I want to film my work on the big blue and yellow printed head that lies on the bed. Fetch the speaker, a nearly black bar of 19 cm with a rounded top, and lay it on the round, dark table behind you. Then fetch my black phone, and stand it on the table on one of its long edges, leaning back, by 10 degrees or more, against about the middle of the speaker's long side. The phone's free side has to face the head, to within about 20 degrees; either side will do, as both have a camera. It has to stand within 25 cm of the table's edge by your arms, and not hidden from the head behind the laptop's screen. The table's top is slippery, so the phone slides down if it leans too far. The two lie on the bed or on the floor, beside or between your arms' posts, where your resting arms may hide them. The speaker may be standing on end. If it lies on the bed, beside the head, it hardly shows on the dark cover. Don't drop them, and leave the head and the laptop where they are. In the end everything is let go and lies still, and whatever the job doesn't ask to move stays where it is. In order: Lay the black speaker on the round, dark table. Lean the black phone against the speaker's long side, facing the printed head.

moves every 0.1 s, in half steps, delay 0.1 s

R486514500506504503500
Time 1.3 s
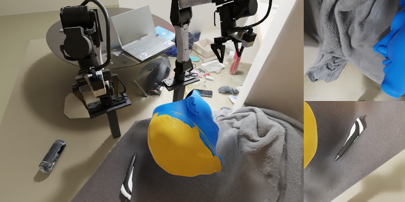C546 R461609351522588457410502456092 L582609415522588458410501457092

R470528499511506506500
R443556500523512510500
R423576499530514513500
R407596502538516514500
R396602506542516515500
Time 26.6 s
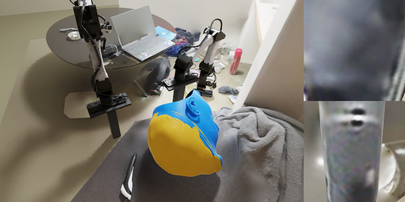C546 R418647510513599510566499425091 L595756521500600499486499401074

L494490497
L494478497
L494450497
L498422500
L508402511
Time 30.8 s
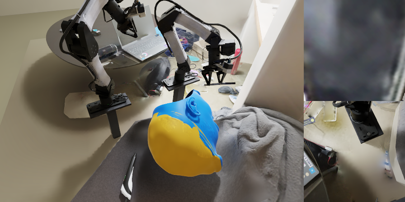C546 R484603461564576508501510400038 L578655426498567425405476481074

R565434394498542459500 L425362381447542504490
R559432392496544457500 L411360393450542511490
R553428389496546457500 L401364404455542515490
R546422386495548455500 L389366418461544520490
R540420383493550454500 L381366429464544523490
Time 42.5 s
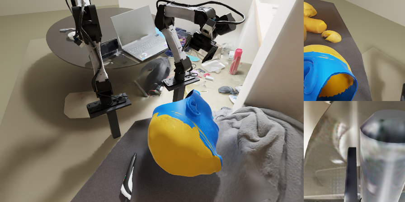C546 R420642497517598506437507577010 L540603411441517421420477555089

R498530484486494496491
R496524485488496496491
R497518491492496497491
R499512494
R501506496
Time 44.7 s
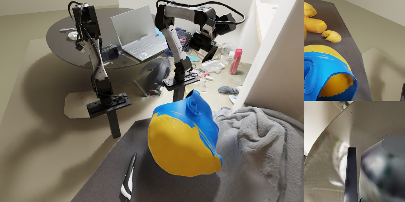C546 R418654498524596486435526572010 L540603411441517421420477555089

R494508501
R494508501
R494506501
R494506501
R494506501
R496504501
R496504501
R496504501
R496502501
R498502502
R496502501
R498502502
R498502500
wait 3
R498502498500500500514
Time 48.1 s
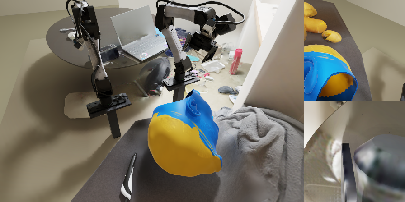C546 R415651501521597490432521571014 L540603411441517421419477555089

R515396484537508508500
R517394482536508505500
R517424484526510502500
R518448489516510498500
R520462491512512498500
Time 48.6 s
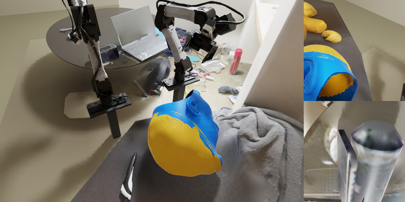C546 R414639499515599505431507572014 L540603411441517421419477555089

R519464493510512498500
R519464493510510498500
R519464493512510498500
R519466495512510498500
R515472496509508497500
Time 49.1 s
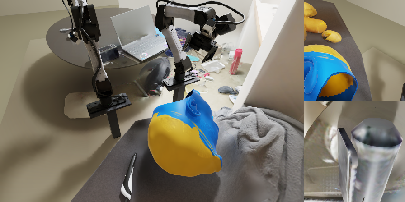C546 R415635498515598509433504574014 L540603411441517421419477555089

R510488498504504499500
R506500503
R504504501
R504504499
R502504498
R500504498
R500504498
R500504498
R500504498
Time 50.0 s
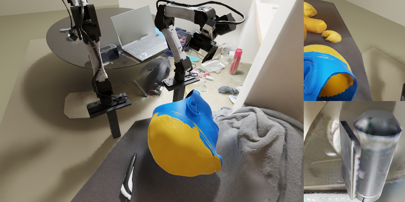C546 R416634498516598510434503575014 L540603411441517421419477555089

hold
hold
hold
hold
R500500500500500500540
R500500500500500500540
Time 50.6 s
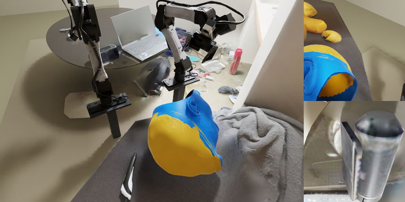C546 R416634498516598509434504575045 L540603411441517421419477555089

R500500500500500500540
R500500500500500500538
R500500500500500500526
R500500500500500500507
hold
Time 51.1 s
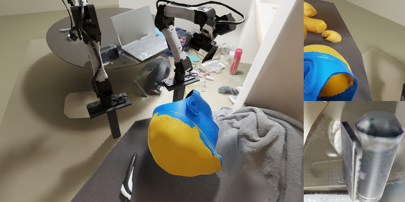C546 R416635498516598509434504575091 L540603411441517421419477555089

hold
hold
hold
hold
hold
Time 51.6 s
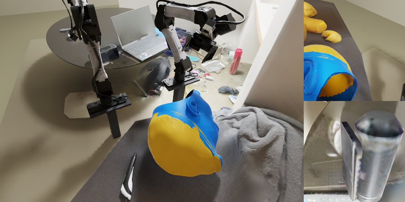C546 R416635498516598509434504575091 L540603411441517421419477555089

hold
hold
hold
hold
hold
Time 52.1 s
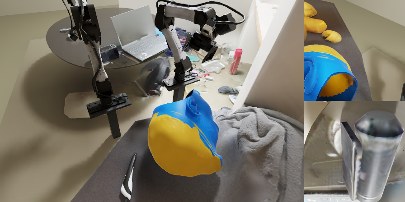C546 R416635498516598509434504575091 L540603411441517421419477555089

hold
hold
hold
hold
hold
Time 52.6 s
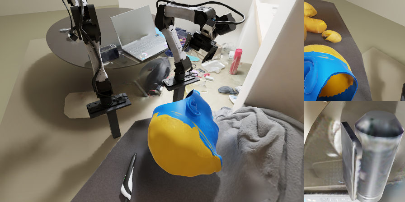C546 R416635498516598509434504575091 L540603411441517421419477555089

done
